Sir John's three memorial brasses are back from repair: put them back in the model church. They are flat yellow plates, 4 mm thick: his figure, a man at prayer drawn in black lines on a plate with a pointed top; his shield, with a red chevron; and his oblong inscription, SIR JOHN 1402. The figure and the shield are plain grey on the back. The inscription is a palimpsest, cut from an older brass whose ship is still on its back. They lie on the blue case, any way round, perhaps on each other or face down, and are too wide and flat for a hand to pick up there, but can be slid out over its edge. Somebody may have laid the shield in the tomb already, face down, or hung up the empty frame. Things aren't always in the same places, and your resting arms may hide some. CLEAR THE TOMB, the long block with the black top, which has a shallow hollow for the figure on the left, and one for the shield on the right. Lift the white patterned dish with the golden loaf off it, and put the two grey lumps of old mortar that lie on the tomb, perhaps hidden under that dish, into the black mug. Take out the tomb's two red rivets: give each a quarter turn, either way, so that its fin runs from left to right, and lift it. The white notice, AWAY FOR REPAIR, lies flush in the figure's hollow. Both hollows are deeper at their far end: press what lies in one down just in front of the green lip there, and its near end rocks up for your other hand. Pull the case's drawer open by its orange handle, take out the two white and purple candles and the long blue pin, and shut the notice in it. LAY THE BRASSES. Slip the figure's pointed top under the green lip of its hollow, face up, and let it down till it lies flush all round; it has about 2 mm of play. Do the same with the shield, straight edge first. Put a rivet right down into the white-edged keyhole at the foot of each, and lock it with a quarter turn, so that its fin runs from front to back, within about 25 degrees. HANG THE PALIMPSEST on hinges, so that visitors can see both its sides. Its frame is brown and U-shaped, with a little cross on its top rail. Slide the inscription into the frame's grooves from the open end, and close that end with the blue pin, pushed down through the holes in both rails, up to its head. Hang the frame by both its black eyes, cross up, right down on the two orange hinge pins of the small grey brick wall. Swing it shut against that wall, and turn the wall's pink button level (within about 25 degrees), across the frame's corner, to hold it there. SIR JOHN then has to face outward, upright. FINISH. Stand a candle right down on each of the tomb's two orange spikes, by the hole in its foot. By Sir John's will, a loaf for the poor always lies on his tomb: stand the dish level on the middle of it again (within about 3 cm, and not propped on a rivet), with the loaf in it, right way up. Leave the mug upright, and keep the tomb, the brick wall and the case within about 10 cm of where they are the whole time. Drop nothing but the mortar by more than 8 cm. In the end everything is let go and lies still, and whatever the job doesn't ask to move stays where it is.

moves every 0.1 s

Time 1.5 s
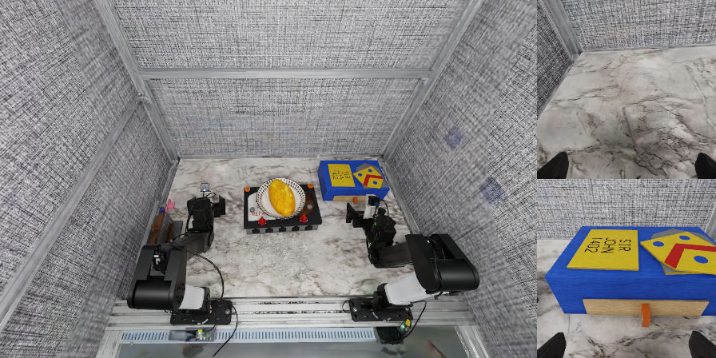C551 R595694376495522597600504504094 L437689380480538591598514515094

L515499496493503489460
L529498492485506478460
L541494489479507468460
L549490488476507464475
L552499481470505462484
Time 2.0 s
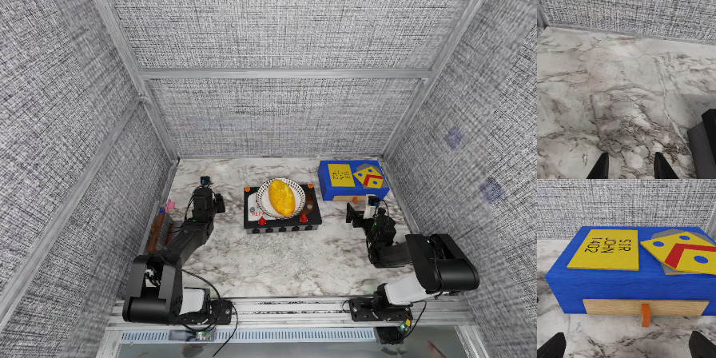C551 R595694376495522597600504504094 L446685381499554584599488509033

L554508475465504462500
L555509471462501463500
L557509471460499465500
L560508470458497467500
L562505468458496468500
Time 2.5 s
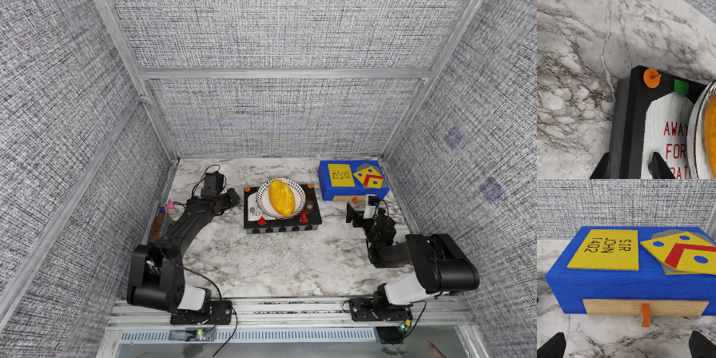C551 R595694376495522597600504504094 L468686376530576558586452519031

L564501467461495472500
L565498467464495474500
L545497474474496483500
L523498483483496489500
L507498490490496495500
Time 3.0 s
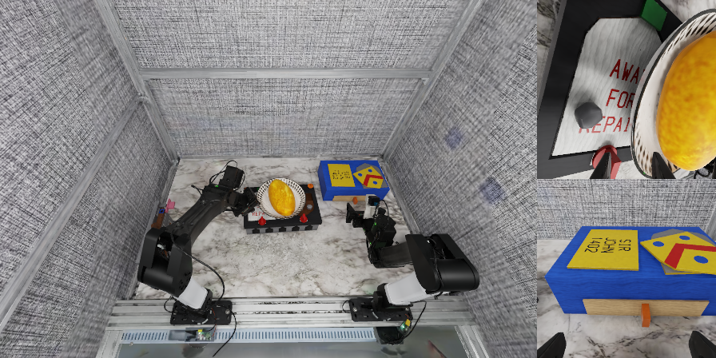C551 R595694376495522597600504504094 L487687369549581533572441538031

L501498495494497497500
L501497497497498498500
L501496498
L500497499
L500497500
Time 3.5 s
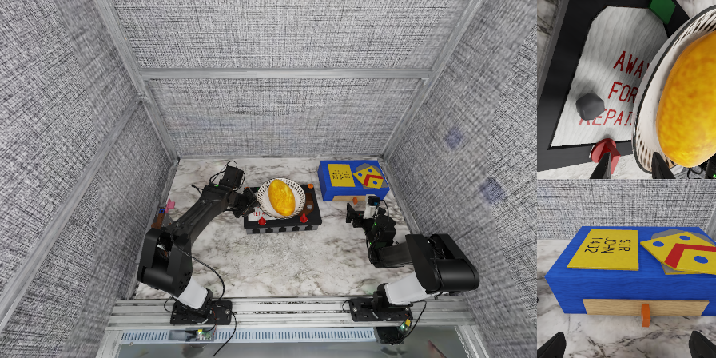C551 R595694376495522597600504504094 L487687368550581531570441542031

L500498501
hold
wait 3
L504506502
L508512504
L510517505
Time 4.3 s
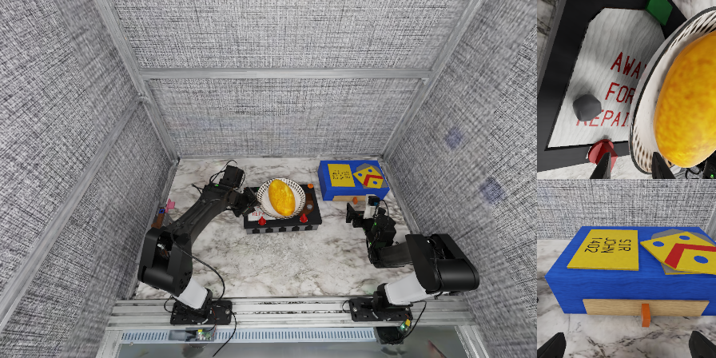C551 R595694376495522597600504504094 L488687369550581532569441542031

L510519506
L509518503
L507516502
L505515503
L505516503
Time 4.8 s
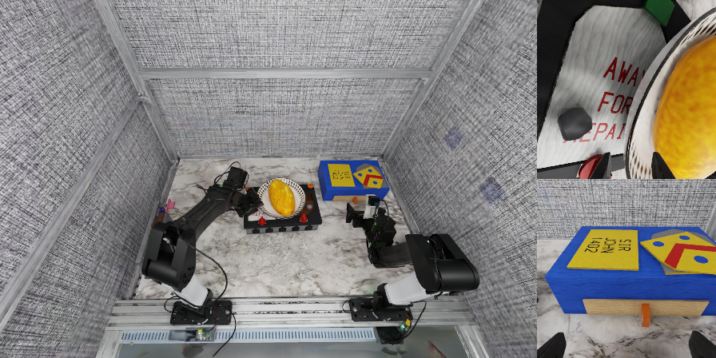C551 R595694376495522597600504504094 L490690370551580532568440542031

L505517502
L506518501
L504516501
L503513500
L501511500
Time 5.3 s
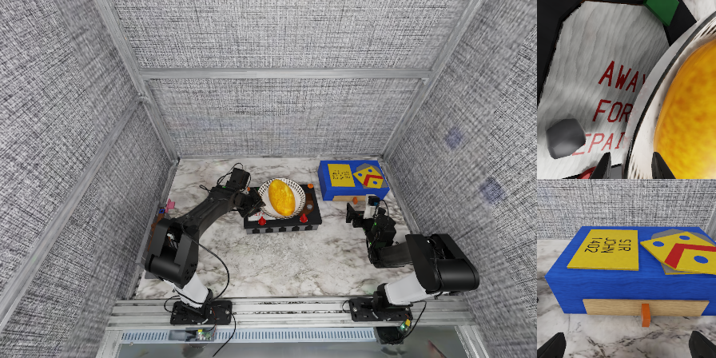C551 R595694376495522597600504504094 L492692371551580532568440542031

L500510499
L500511498
L500511498
L500509498
L500505500
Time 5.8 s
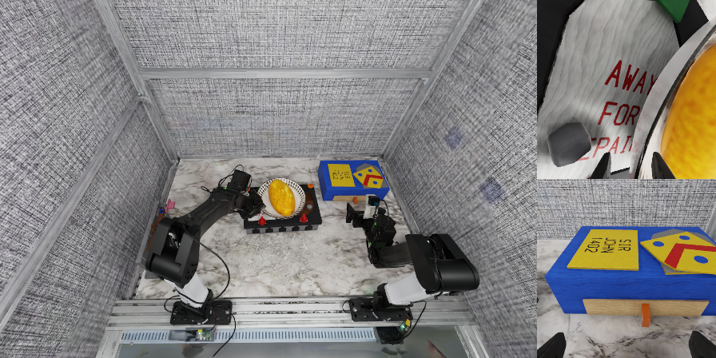C551 R595694376495522597600504504094 L492695371550581531569441542031

L500502501
hold
hold
hold
L500501499499501500469
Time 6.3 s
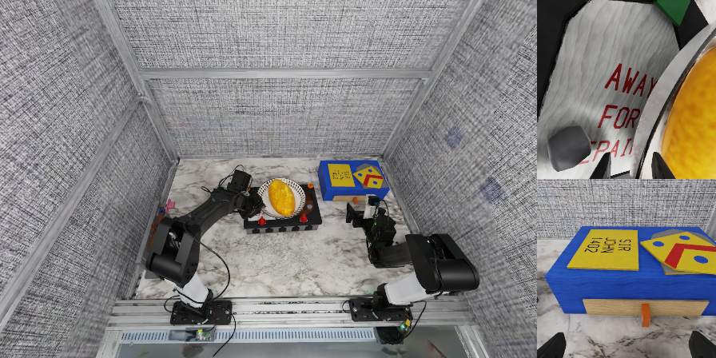C551 R595694376495522597600504504094 L492695371550581532569441542022

L500501499499501500469
L500500499499501500487
L498502497498499501493
L498502497497499501493
L498502497497499501494
L498502497497499501493
L498502497497499501493
L498502497497499501493
L498502498497499501493
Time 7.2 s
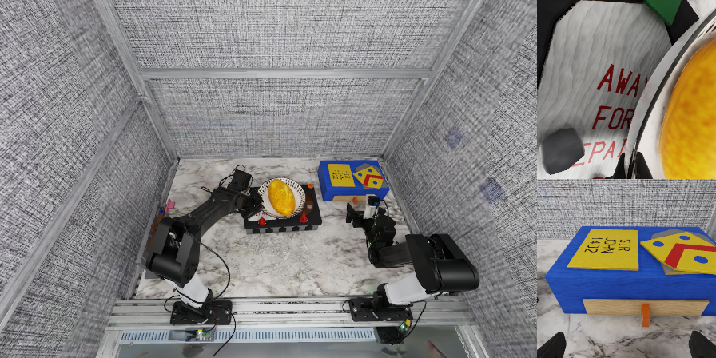C551 R595694376495522597600504504094 L493694372550580532570440539007

L498502498497499501493
L498502497
L498502497
L498502498
L498502499
L499502498
L499502498
L499502498
L499502498
L499502498
L499502498
L499502498
L499502498
L499502498
L499502498
L499502498
L499501498
L499502498
L499502498
L499501498
L499502498
L500494498502500496493
L500486499504500492493
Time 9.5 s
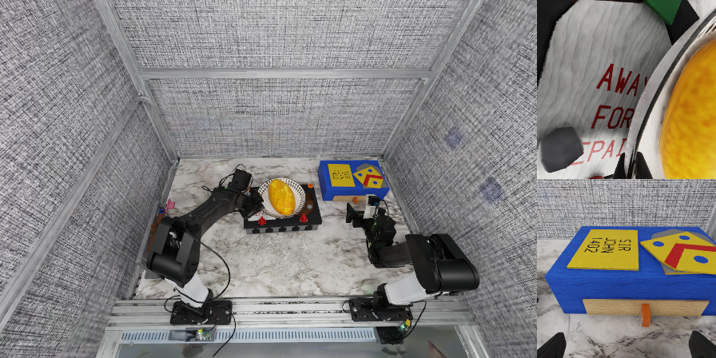C551 R595694376495522597600504504094 L493694372551580532569440540007

L501478498506500489493
L501469499508500487493
L502455501508501488493
L505441505509502489494
L507444508510503490494
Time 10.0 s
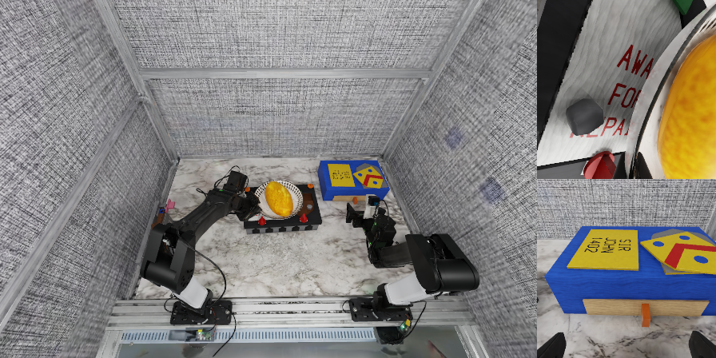C551 R595694376495522597600504504094 L490692367552580530565440546007

L509449512513504490494
L510454514515505490494
L511456516517505490494
L512456517517505490494
L512456517517505490494
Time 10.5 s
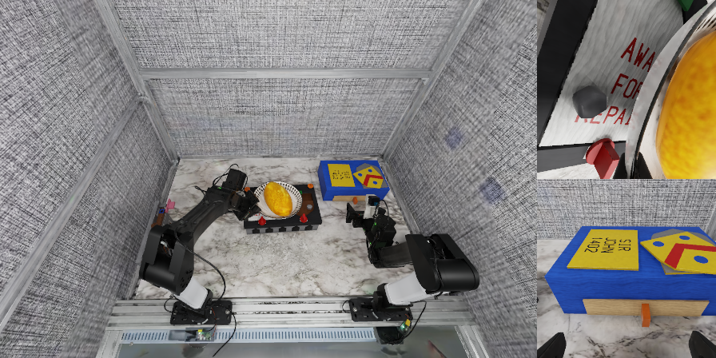C551 R595694376495522597600504504094 L490690366552581528565441549006

L512458517517505490494
L512463518517505491494
L514466519517505491494
L514469521516505492494
L513474520515504493494
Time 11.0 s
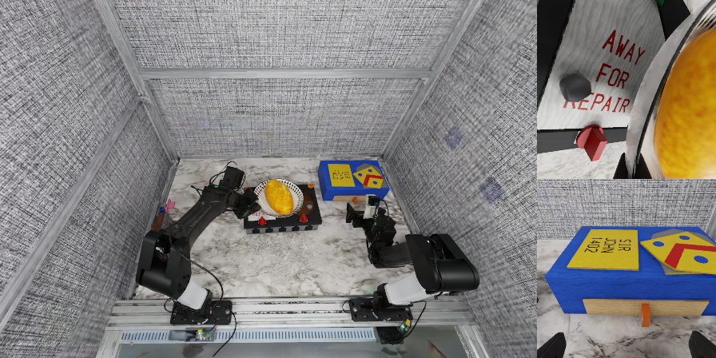C551 R595694376495522597600504504094 L491684366556577530564437544006

L510480519513502495494
L507487516511501496494
L505491513508500498494
L504494511506500498494
L502496508504499499494
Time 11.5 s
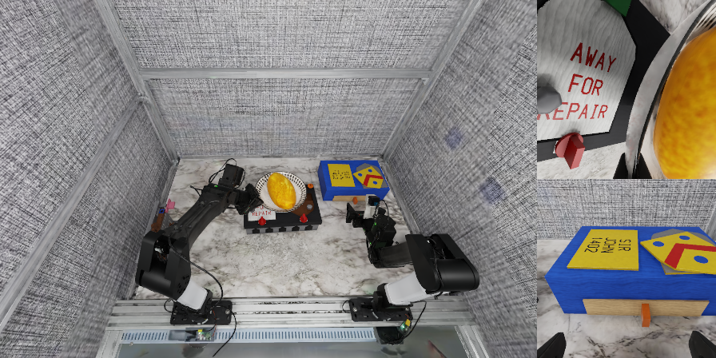C551 R595694376495522597600504504094 L492680370559573535562431538006

L502498505503499499494
L501500503
hold
L499502499
L499503498
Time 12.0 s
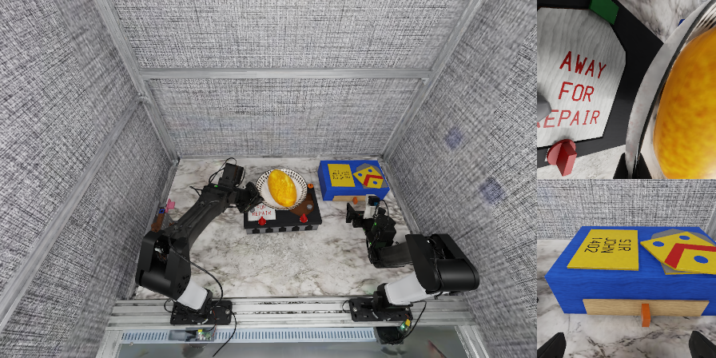C551 R595694376495522597600504504094 L493679371560571538561429535006

L499504498
L501505483498502501494
L503506468499505501494
L503506466499506501494
L506505461499508501494
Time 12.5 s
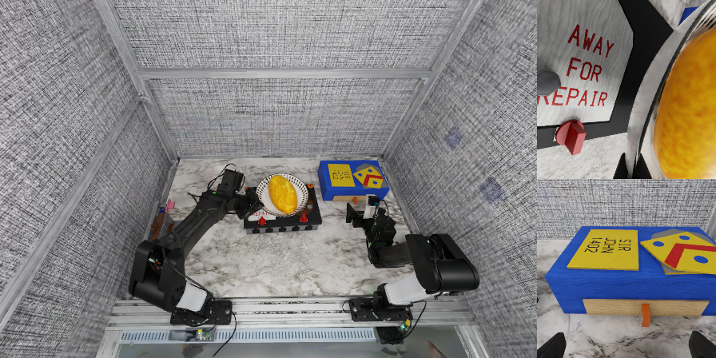C551 R595694376495522597600504504094 L493679364561571536562429534006

L507506460499509501494
L505509463498508501494
L505511459497510502494
L504512457497510502494
L502512462497509502494
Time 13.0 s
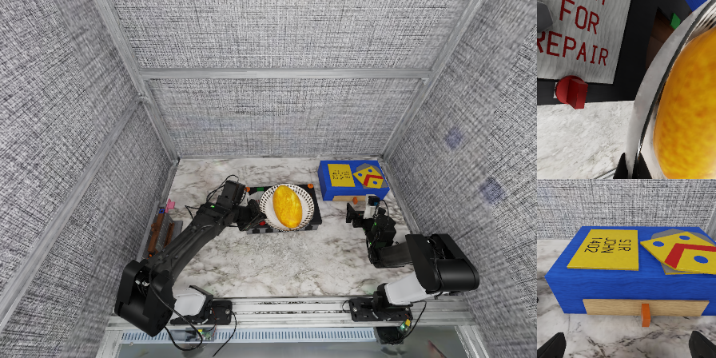C551 R595694376495522597600504504094 L496679351565570532565428526006

L502514457496510502494
L501515455496510502494
L501516460496509502494
L500517457496510503494
L500517456496510503494
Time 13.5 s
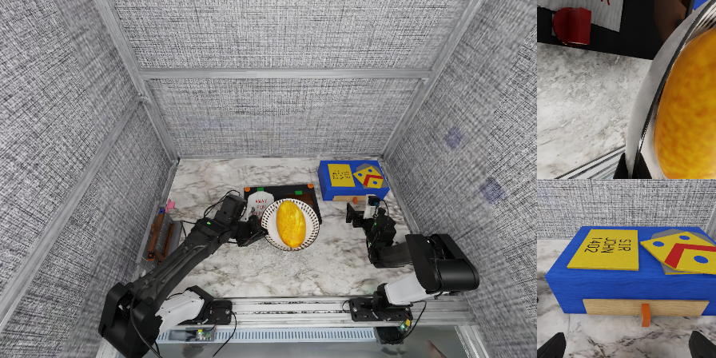C551 R595694376495522597600504504094 L498681336568569525566428518006

L499517462496509503494
L498521463495508503494
L497525467495507504494
L497533475495505504494
L498537484496504503494
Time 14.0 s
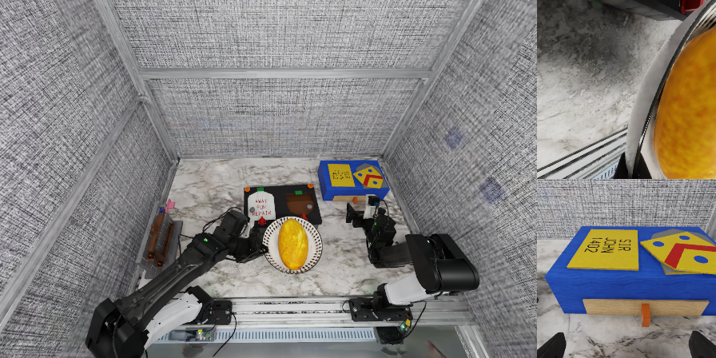C551 R595694376495522597600504504094 L499687323569570517569429513006

L499538495497501503494
L501536500
L503534503
L503535504
L502535503
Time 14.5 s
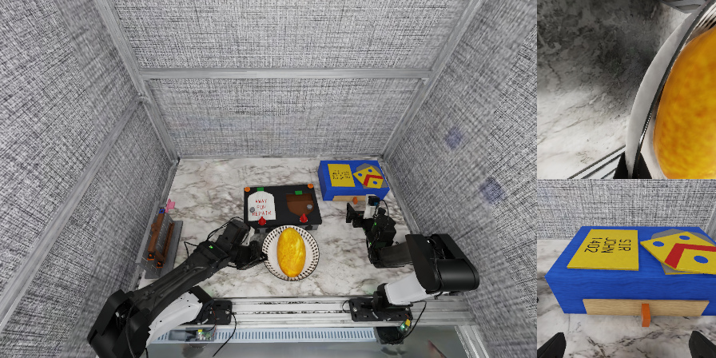C551 R595694376495522597600504504094 L498700322569571516570429513006

L502531503
L502526503
L502518503
L502516502
L501516501
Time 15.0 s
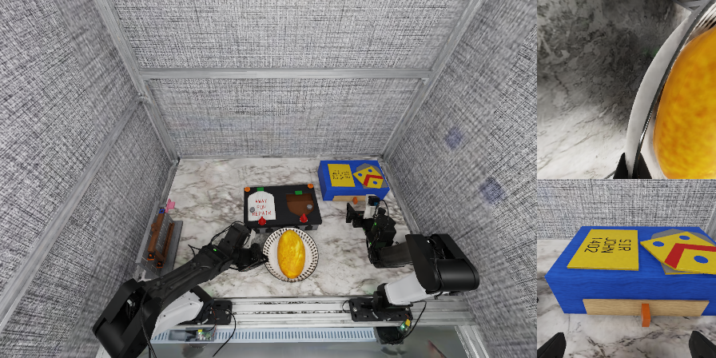C551 R595694376495522597600504504094 L499706323570570517569428512006

L499519499
L498521497497500502494
L498521497497500503494
L498521497497500502494
L499517498497500502494
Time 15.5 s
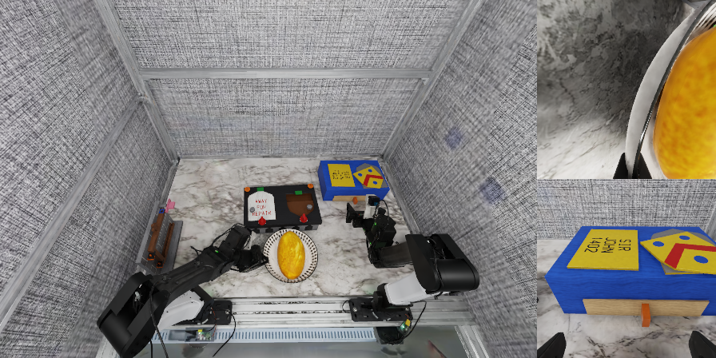C551 R595694376495522597600504504094 L499710323570570517569428512006

L499514498498500502494
L498511498497500502494
L498511497497500502494
L497512496497500503494
L497512495496500503494
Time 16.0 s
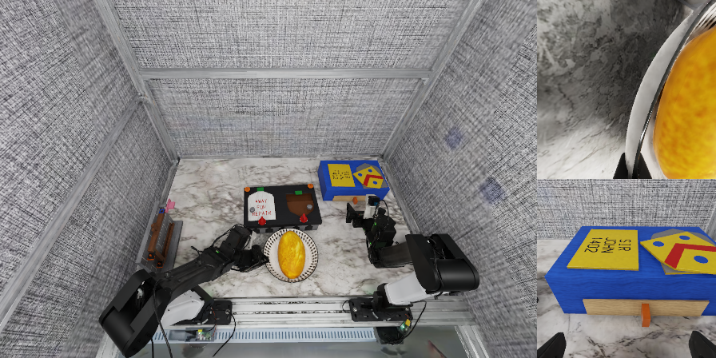C551 R595694376495522597600504504094 L500710324570569517569428512006

L497511495497500503494
L497508496498500502494
L499504498
hold
hold
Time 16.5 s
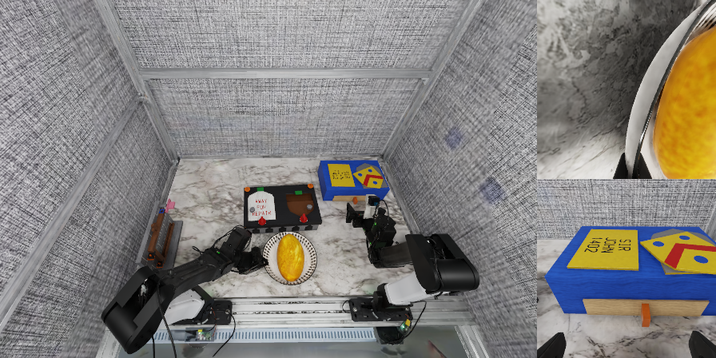C551 R595694376495522597600504504094 L499713322569571515570430514006

hold
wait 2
L500503499
L501506498
L501506498
L500507499
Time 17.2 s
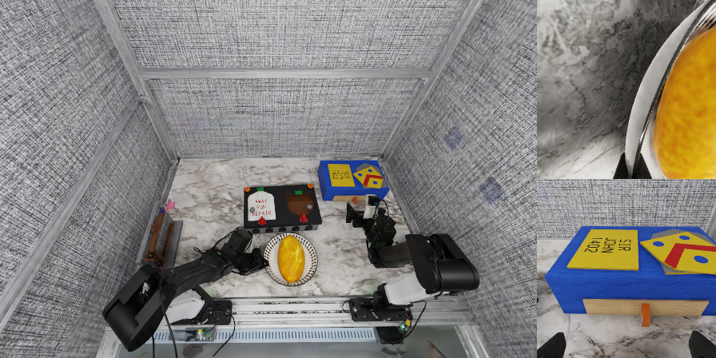C551 R595694376495522597600504504094 L499714321569571514570430513006

L499507501
L499506502
L500506502
L500505502
L499506501
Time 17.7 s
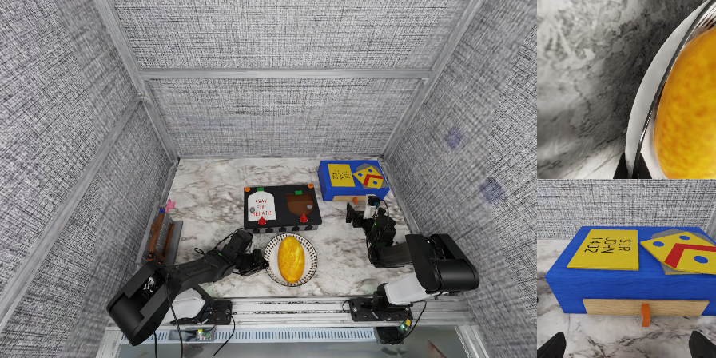C551 R595694376495522597600504504094 L500716322569571515569429513006

L498505500
L498505499
L497505499
L497505498
L497505498
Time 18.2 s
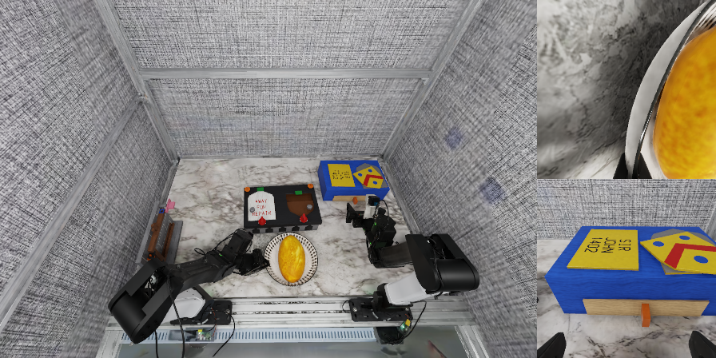C551 R595694376495522597600504504094 L500716322570570516569429512006

L496505498
L496504498
L496504498
L497504498
L497504498
L497504498
L497504498
L497504498
L497504498
L497504498
L497504498
L497504498
L497504498
L497504498
L497504498
L497504498
L497503498
L497503498
L497503498
L497503498
L498503498498500502522
L498503498498500502522
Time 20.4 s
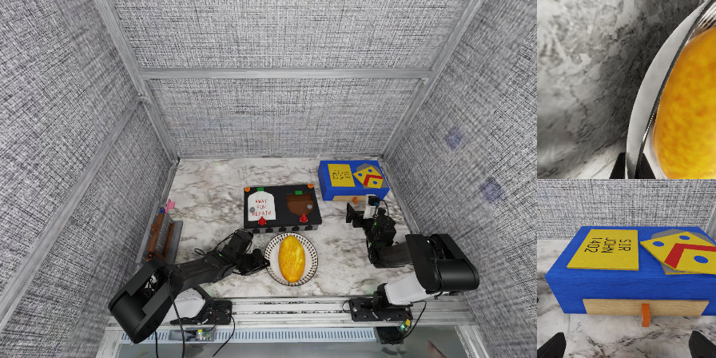C551 R595694376495522597600504504094 L500716322570570516569429512018

L498503498498500502517
L499502499
hold
hold
L501499502
L501498502
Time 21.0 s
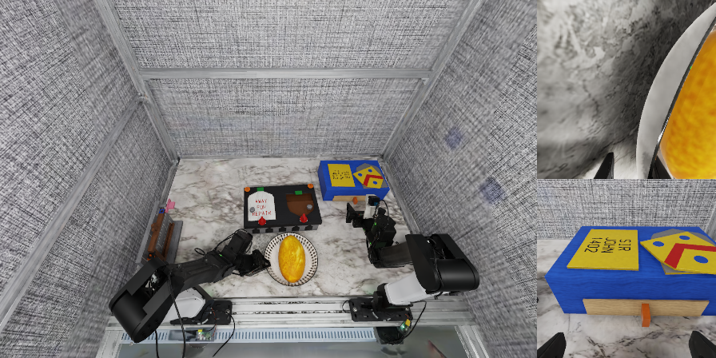C551 R595694376495522597600504504094 L499718321568572515570430514026

L501498502
L501498501
L502497501
L502498501
L501498502
L501498502
L501498502
L502498501
L501498501
L501498501
L501498501
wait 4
R477496509491494499460 L493490499
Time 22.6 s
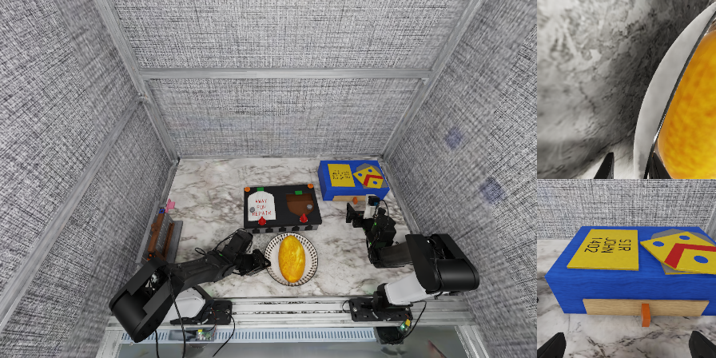C551 R594694376495523597600504505085 L500717322568571515570430514026

R454493517482488499460 L486480497
R434489523476484498467 L480473495
R431498519471484496487 L477473492
R433520508465485493493 L482488487495503502500
R435530500462486491500 L489501484493504503500
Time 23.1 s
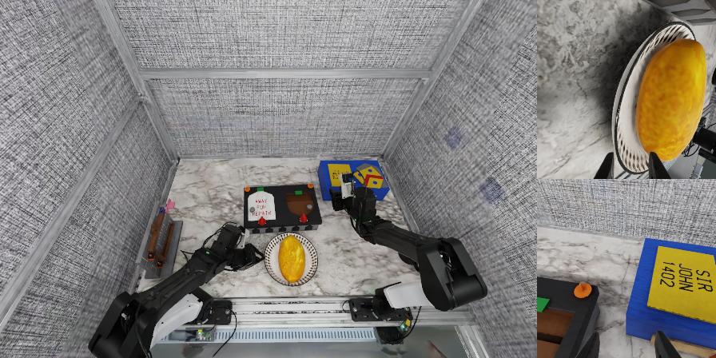C551 R566683387473541587596504528043 L494705323570569521568428511026

R434530495464486489500 L495508484493504503500
R434524492467486489500 L497506489495503502500
R434519488471486488500 L499504493497502500500
R435517485473486488500 L500502495498502500500
R436515480476486488500 L500501496
